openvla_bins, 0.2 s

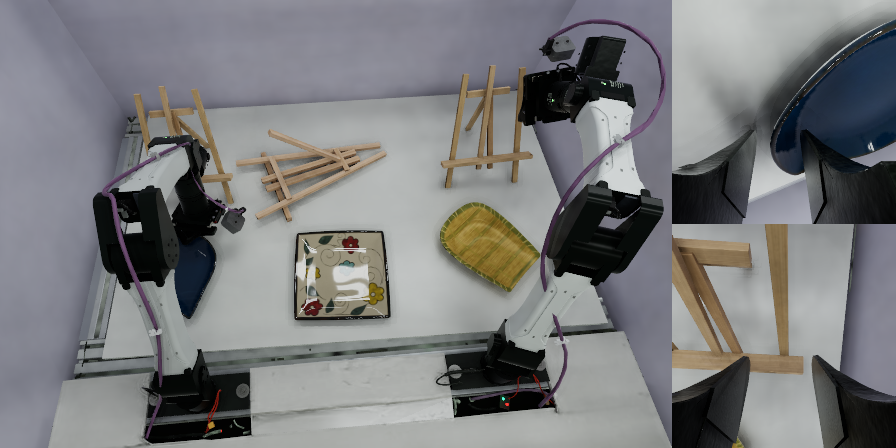R 439 -250 887, -6 -34 94, 98 -17 -1, 50. L -351 26 966, -2 71 70, -13 70 -70, 37. Camera 884, -1 -47 -88

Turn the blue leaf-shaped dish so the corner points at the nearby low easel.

128 128 128 128 128 128 135 128 128 128 128 128 127 0
